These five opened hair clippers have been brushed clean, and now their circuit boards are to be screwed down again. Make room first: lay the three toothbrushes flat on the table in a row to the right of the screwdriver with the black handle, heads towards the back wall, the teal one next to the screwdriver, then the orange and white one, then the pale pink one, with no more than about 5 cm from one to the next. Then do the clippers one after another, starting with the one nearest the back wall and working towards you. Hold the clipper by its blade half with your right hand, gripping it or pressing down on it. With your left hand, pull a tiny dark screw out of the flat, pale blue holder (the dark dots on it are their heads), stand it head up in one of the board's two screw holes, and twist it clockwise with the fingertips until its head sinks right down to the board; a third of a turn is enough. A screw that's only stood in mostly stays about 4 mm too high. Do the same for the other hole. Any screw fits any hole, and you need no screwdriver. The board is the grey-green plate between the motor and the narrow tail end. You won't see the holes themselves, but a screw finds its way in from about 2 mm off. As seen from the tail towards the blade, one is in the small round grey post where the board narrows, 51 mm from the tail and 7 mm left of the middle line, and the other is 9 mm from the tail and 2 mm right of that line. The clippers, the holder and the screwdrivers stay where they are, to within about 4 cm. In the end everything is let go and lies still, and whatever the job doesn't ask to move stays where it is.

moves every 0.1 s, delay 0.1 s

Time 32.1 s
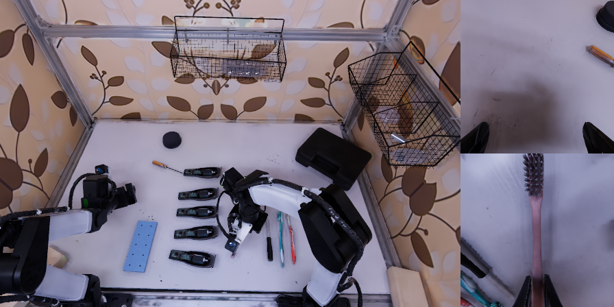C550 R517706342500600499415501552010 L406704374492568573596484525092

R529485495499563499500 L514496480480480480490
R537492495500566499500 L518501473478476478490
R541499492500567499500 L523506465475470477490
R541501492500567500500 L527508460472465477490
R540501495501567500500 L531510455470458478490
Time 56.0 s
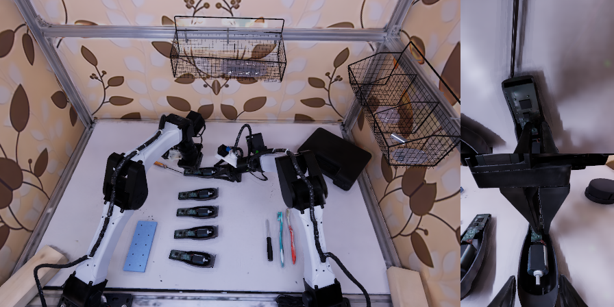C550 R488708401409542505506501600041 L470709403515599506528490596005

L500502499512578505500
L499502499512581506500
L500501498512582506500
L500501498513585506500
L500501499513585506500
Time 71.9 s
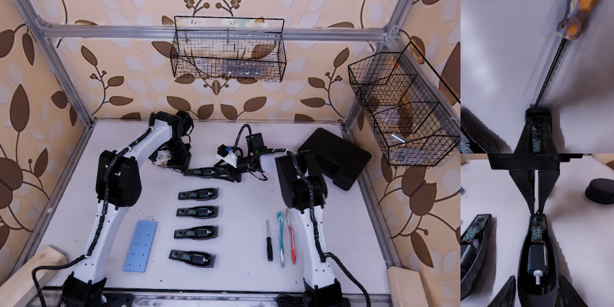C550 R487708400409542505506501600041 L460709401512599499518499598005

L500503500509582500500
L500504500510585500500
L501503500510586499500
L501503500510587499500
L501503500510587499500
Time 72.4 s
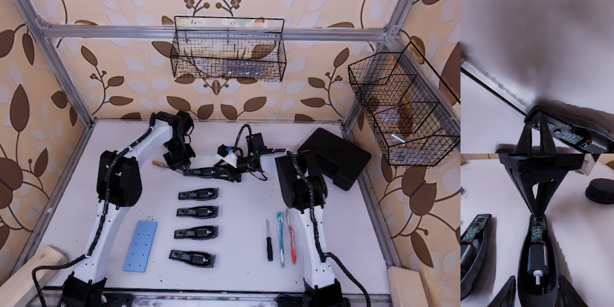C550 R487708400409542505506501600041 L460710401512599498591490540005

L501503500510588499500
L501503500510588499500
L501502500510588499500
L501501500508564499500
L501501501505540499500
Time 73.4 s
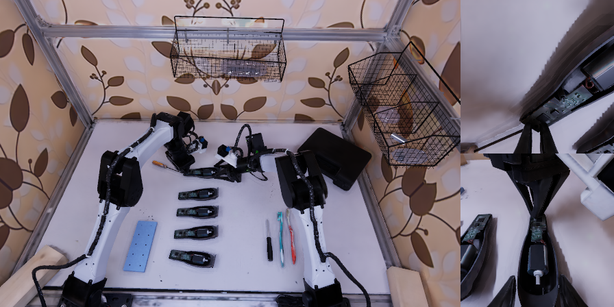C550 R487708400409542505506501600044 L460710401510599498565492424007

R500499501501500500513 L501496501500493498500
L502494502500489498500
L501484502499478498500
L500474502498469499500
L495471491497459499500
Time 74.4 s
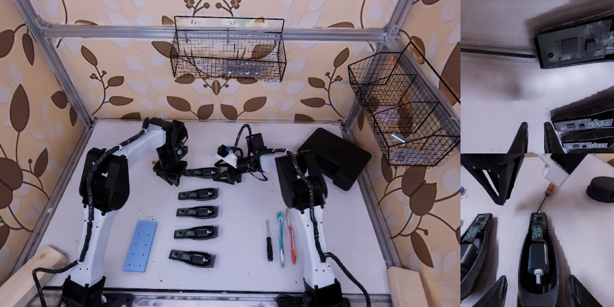C550 R488708400410542504506502600059 L453708385504599487596493474013

R513465481501497501500 L486481453509427502500
R514457465502494501500 L486486450508425503500
R508461446502491502500 L486488449507424503500
R502471436502488503500 L484488447507423503500
R495489446501489504500 L483491446507422503500
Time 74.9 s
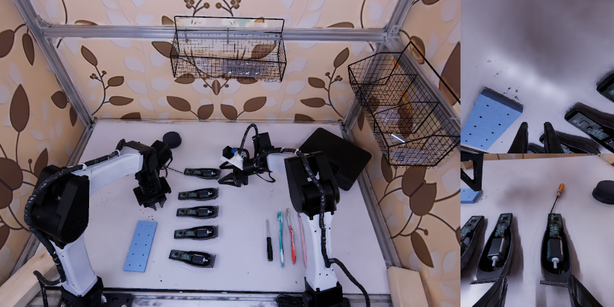C550 R493702393411545503504502600059 L443703359502600491585503553013

R490502460501491504500 L482494445507422503500
R489502479502494504500 L488504464506433502500
R491496491503496504500 L494514483505445501500
R493490498504497504500 L500515499505463500500
R494490499503497504500 L503511503504477500500
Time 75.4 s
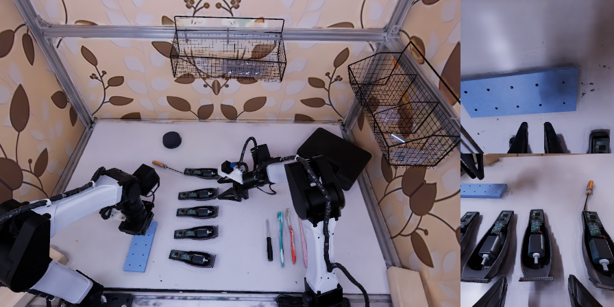C550 R493704378411545495497503600059 L436704338500600495515505599013

R495490497502497504500 L504506505504487499500
R495491497501497503500 L504504504503492499500
R495491497501497503500 L502503502503495499500
R495491496501497503500 L502503500502496499500
R495491497500498503500 L501502499502497499500
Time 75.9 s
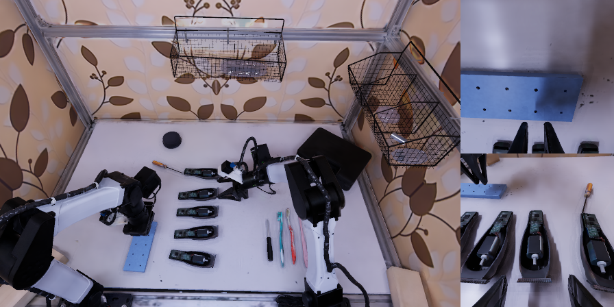C550 R492704378410544496496502600059 L437706339500600498503502600013

R496492498 L501501499502497500500
R498493500
R499494501
R500495502
R500496502 L501498500
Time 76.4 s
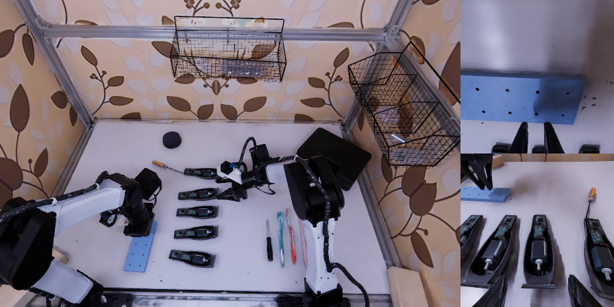C550 R491703377409542493494502600059 L437707339499600498501502600013

R500496502 L501497501
R500496502 L501497501
R500497501
R500498501
hold
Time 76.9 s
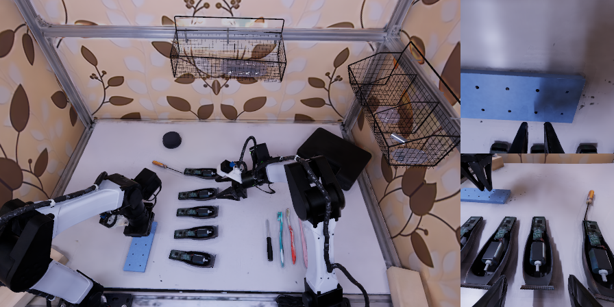C550 R491702378409542494494501600059 L437707339500600499499501600013

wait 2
R499503500 L500502500
R498505499 L501503499
R494509499501502500500 L501506499
R491513498 L501507499
R491517497 L501507500
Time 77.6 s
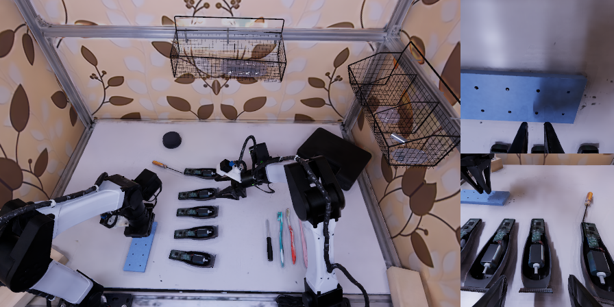C550 R490701378409541495494501600059 L437707338500600500500500600013

R493519498499503498500 L501508501
R495521500499503498500 L500509500
R497524499498503497500 L500510499
R497527498498503497500 L500510499
R498529497497503496500 L500510500
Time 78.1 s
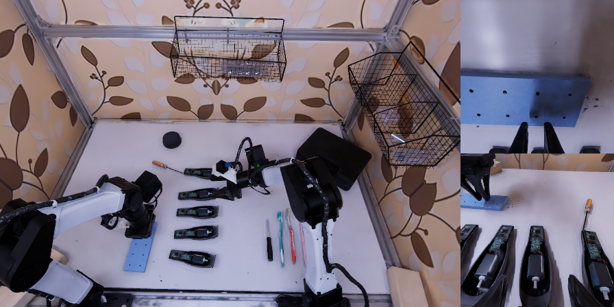C550 R486701378408538496495498600059 L437709339501600501500499600013

R499530497496502496500 L500511500
R500527498497502496500 L499509499
R502524498497502496500 L499507499
R502522498498502496500 L499506499
R502522498498502496500 L499505499
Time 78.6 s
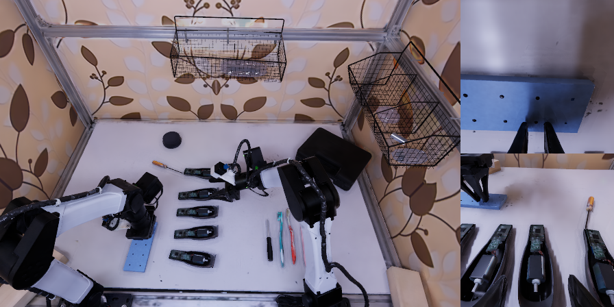C550 R485703378408539496495498600059 L437711339501600501500499600013

R502522498497502496500 L499505499
R502520497497502496500 L499505499
R502514497498501497500 L499504499
R501506499 L499502499
hold
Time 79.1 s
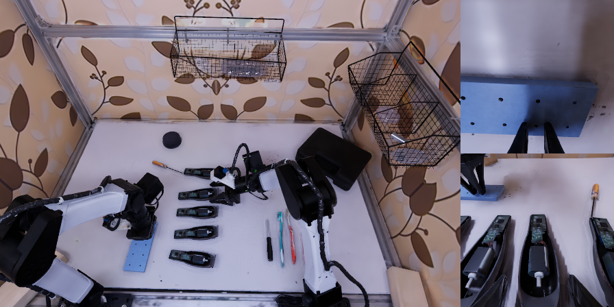C550 R486708377409542497497501600059 L437712339500600500500500600013

hold
hold
R500499500500500501495 L499501500499500500495
R500499500500500501495 L499501500499500500495
R500499500500500501490 L500501499499500500495
R500500499499500500490 L500501498499501500495
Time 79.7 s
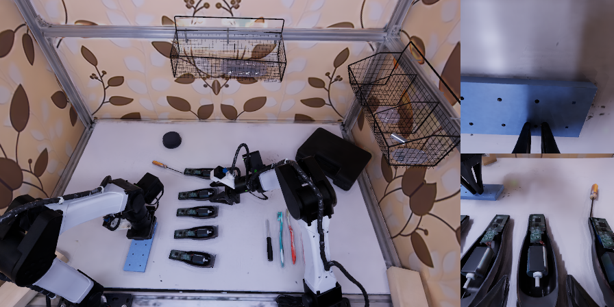C550 R486708377409542498497500600054 L437712339500600500500500600007

R500500499499500500490 L500501499499501500495
R500500499499500500490 L500501499499500500495
R501500499499500500490
R501500499499500500490
R500500499499500500495 L500500499499500499505
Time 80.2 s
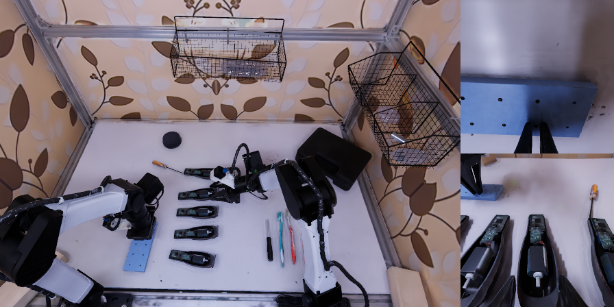C550 R486708377409542498497500600041 L437712339500600500500500600005

R500500499499500500495
R501500499499500500495 L500499499
R500500499499500500505 L501498499
L500495499
L500492499
L501476499499501499500
L502461500499502498500
L516459518500503496500
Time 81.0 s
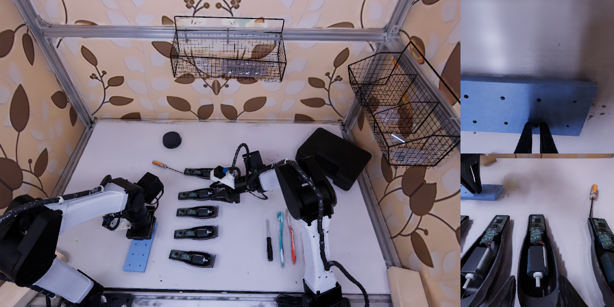C550 R486708377409542498497500600041 L437710338499600499500501600005

L529463535501504494500
L539478548500505494500
L543490551499505495500
L545494551499505494500
L548492552500505494500
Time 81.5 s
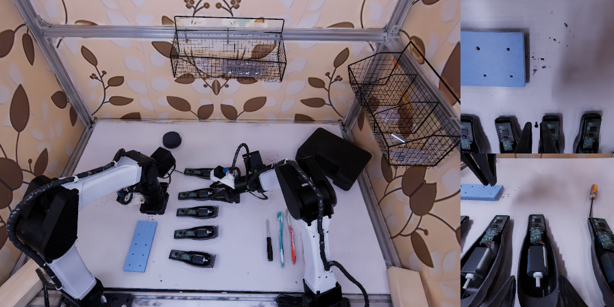C550 R486708377409542498498500600041 L449702356504600499503501600005

L549491553501505493500
L548491552501506493500
L536499534500505495500
L524506518499504497500
L511506501498503498500
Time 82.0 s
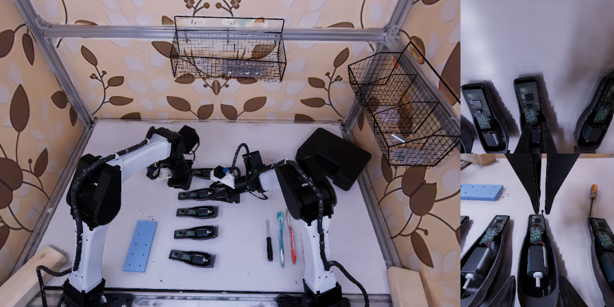C550 R486708377409542498498500600041 L465703379510600501508498600005

L508502500
L507497501501502497500
L506497502501501498500
L506497502501501498500
L506497502501501498500
L506497502502501498500
L506496502502501497500
L506496502502501497500
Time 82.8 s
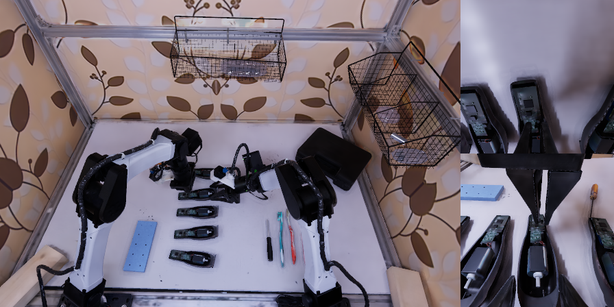C550 R486708377409542497497501600041 L466706378509600499508501600005

L506497501
L504497500
L503497500
L501497500
L500496501
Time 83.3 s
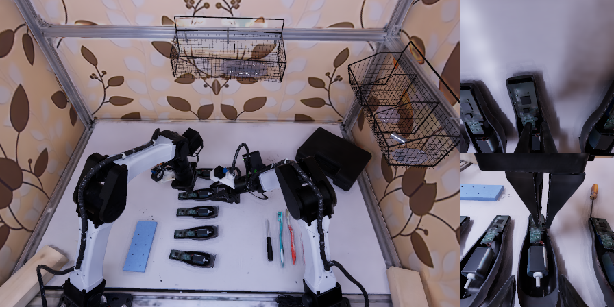C550 R486708377409542497497501600041 L467706379511599499509500600005

L500497500
L499497500
L499497500
L500496501
L500495501
L500496501
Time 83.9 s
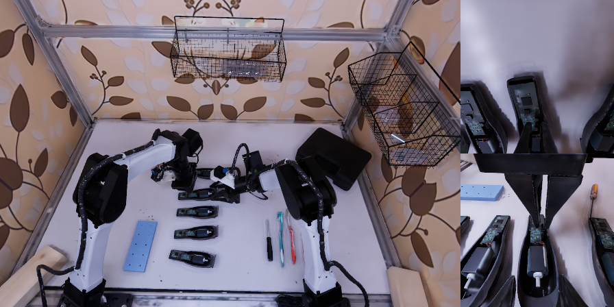C550 R486708377409542497497501600041 L467707378511599499509500600005

L500496501
L500498501
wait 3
L501502500
L502504499
L503507498
L503509498
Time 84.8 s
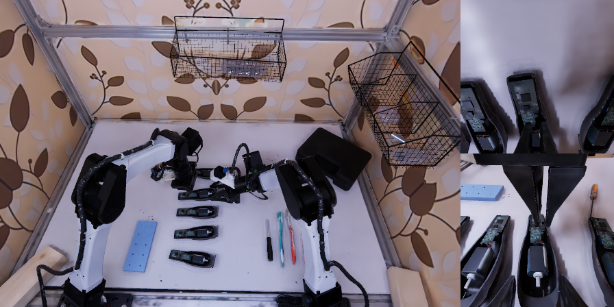C550 R486708377409542497497501600041 L467706378512599500509499600005

L503510498
L502510498
L502508499
L501508498
L501506499
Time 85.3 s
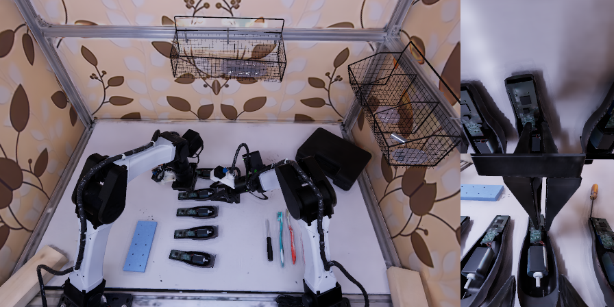C550 R486708377409542497497501600041 L468707378512599501510498599005

L501506498
L501506498
L501506498
L501506498
L500506498
L499505499
L499504499
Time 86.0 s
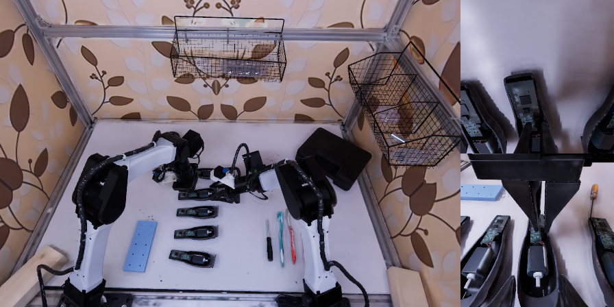C550 R486708377409542497497501600041 L468707378512599501510498599005

L499504500
L499504500
L499504499
L499503499
L500502499
L499502500
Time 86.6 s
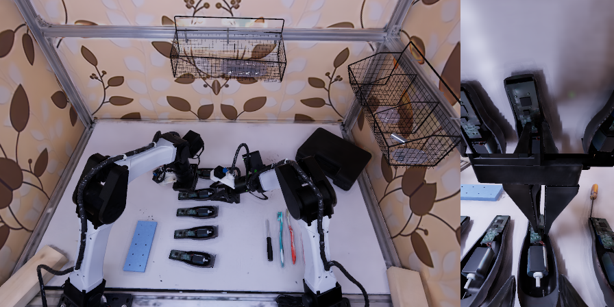C550 R486708377409542497497501600041 L469708378512599501509498600005

hold
hold
hold
L499500499502524501500
L499501499505548501500
L500502499507568501500
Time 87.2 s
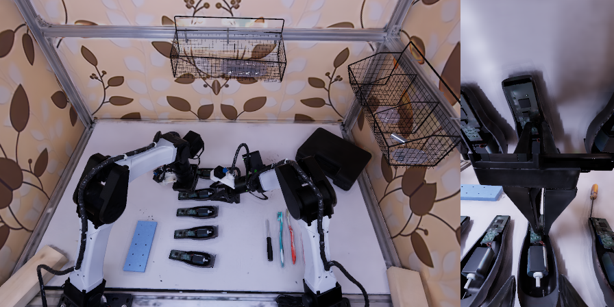C550 R486708377409542497497501600041 L469708378512599500518497598005

L500502499509578501500
L499501500510583501500
L499501500510585501500
L499500500511587501500
L499500500511588501500
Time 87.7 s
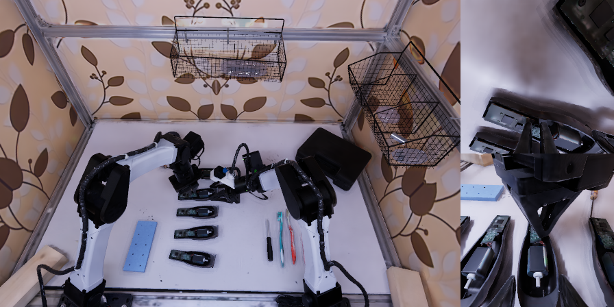C550 R486708377409542497497501600041 L469709378512599499588490546005

L499500500511588501500
L499500500511588501500
L499500500511589501500
L499500501511589501500
L500500501508567500500
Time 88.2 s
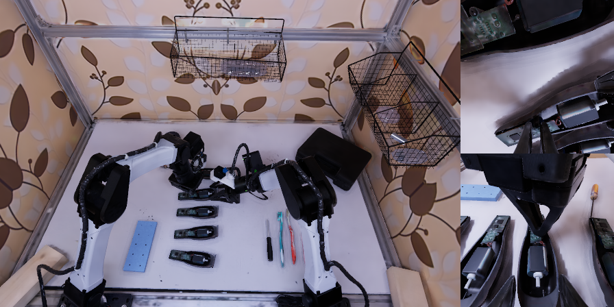C550 R486708377409542497497501600041 L469709378511599499585490449006

L500500502506544500500
L500500501504525500500
L501500501502515500500
L501500501502510500500
L501499501501505500514
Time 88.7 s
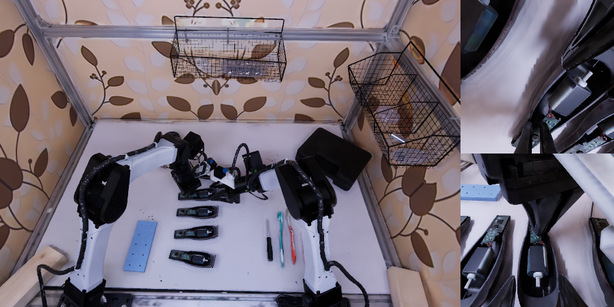C550 R486708377409542497497501600041 L468709377510599499556494417005

L501499501500501500508
L501497501500495499500
L501495501499489499500
L499486501498477500500
L498477501497467500500
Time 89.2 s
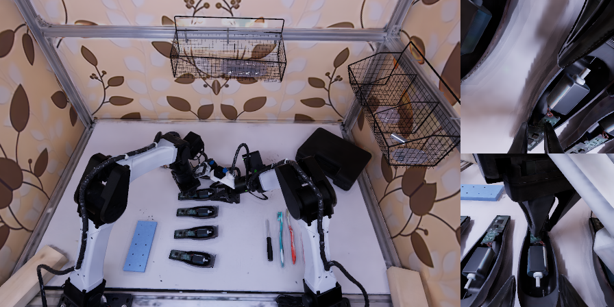C550 R486708377409542497497501600041 L468709377510599499555494417013

L490472494496451501500
L483468488497440501500
L470472475497429502500
L461475467497423502500
L456480467499419503500
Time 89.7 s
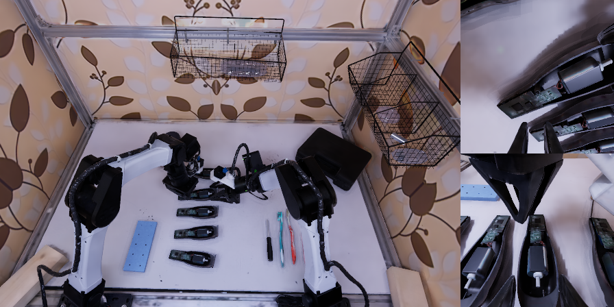C550 R486708377409542497497501600041 L463705369507600494591491460013

L456485472501417503500
L457488474502416504500
L458489473503416504500
L457489473504416504500
L456490472504416505500
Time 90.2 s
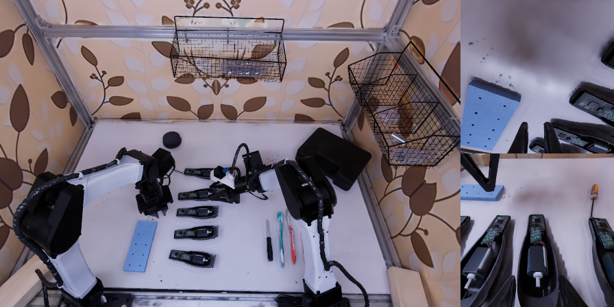C550 R486708377409542497497501600041 L445703351504600493587500549013

L458494474504416505500
L460499475504416506500
L472507485504429505500
L483513495504442505500
L492510505505461503500
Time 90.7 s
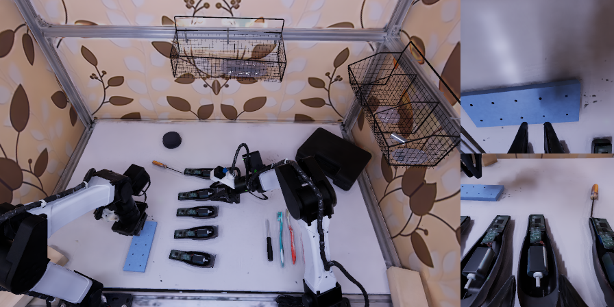C550 R486708377409542497497501600041 L431705337502600494516505599013

L495507508505475502500
L496503509505484502500
L495502507504489502500
L495501505503492502500
L494501503502493502500
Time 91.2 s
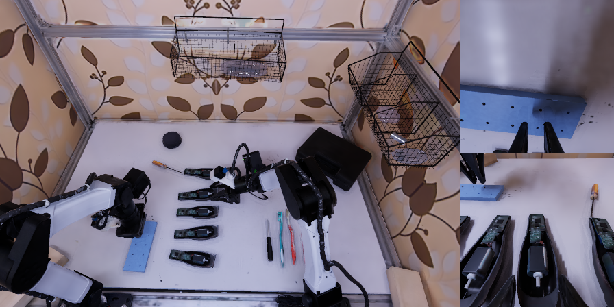C550 R486708377409542497497501600041 L431708338502600497494503600013

L494500503502493502500
L494499503502494502500
L494499503502494502500
L494498502502494502500
L495498502502495502500
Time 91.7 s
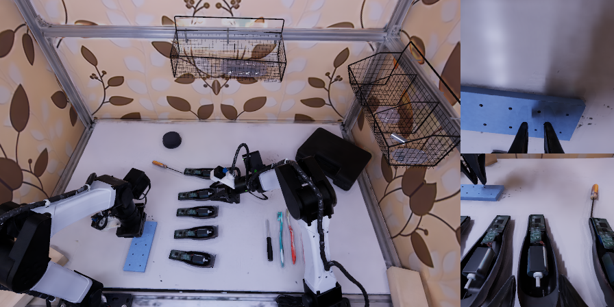C550 R486708377409542497497501600041 L431708338502600498493503600013

L497498501502496501500
L499498501
L500498501
L500498501
hold
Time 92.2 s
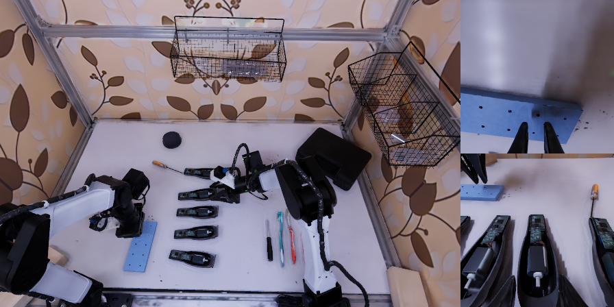C550 R486708377409542497497501600041 L429708339500600499488501599013

hold
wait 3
L500501500
L499502500
L499504501
L499506501
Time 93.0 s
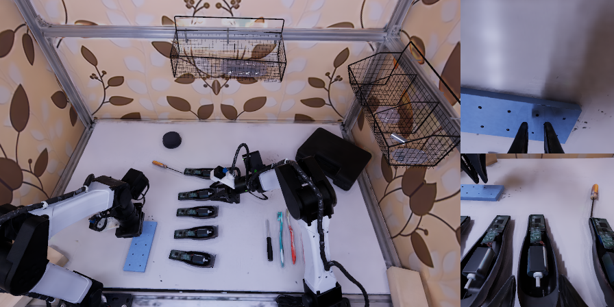C550 R486708377409542497497501600041 L429708339500600500487500599013

L500508501
L501510500
L501510500
L501509501
L501507501
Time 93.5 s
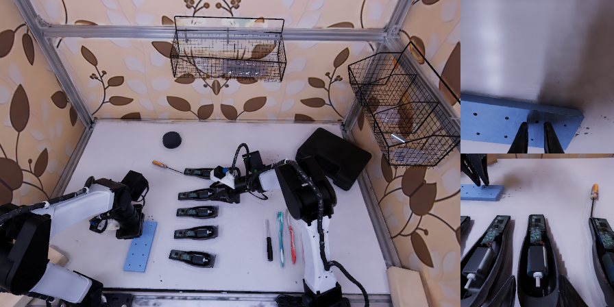C550 R486708377409542497497501600041 L429710339500600501487500599013

L500505500
L500504499
L500504499
L500503499
L500503499
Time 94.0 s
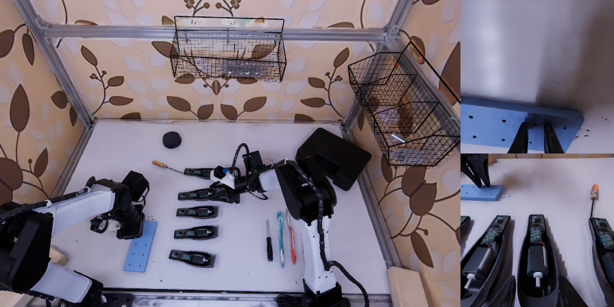C550 R486708377409542497497501600041 L429711339501600501487499599013

hold
hold
hold
L500500500499500500495
L500501500499500500495
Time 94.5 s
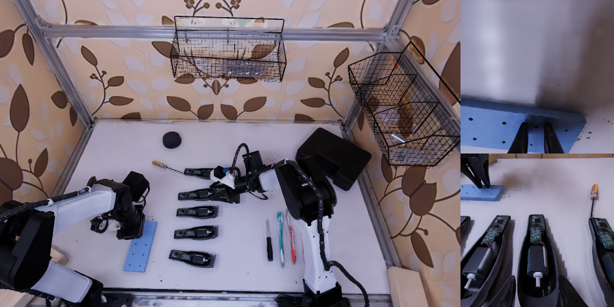C550 R486708377409542497497501600041 L429712339500600500488500599012

L500500499499500500495
L500500499499500500495
L500500499499500500495
L500500499499500500496
L500501499
L500500499499500500505
L500499499
L500498499
L500495499
L500492499
L501480500499501499500
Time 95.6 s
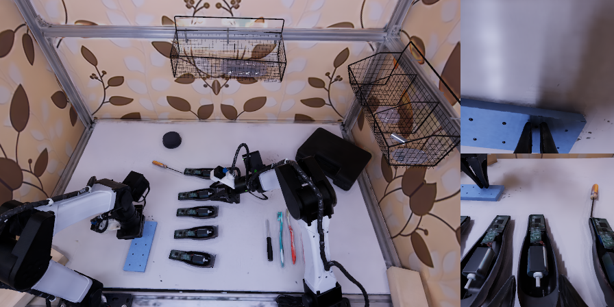C550 R486708377409542497497501600041 L429712339500600500488500599005

L502467501500502498500
L515464517500504496500
L528466531501505495500
L540478542500506494500
L546490545499507494500
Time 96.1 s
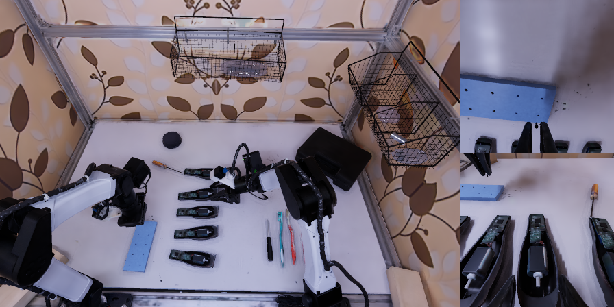C550 R486708377409542497497501600041 L433702348502600501491499600005

L549496545498507494500
L549495547499507493500
L550494547500507493500
L549495545500507493500
L536501527499506495500
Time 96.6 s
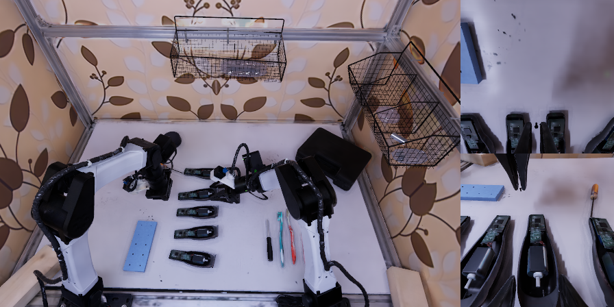C550 R486708377409542497497501600041 L450703370508600501499499600005

L524507511498504497500
L512507497498502498500
L510503497
L509500498
L509501498
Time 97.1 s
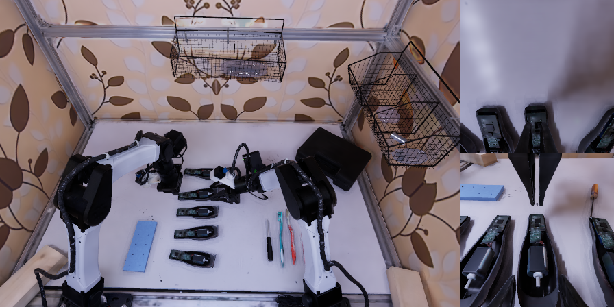C550 R486708377409542497497501600041 L455706376509600500502500600005

L508501497
L508501497
L508500496
L508500497
L508500496
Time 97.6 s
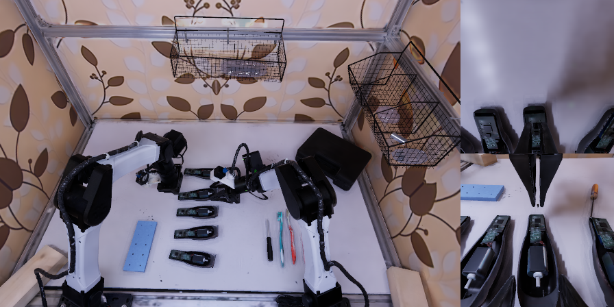C550 R486708377409542497497501600041 L455706376510600501502499600005

L508500496
L507500497
L504499498
L502499500
hold
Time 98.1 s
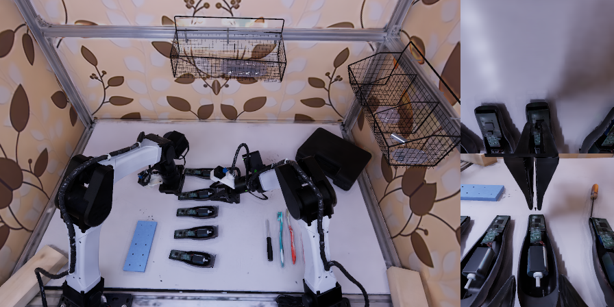C550 R486708377409542497497501600041 L457707375511599500504500600005

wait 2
L500502500
L500504499
L500506499
L500507499
L501507500
L501506500
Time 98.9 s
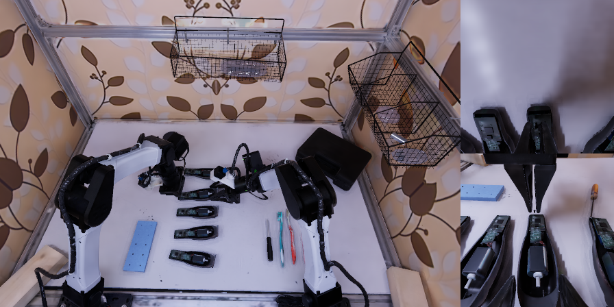C550 R486708377409542497497501600041 L457708375511599500503500600005

L500505500
L499504499
L499503499
L499503499
L499503499
L499503499
L499502499
L499501499
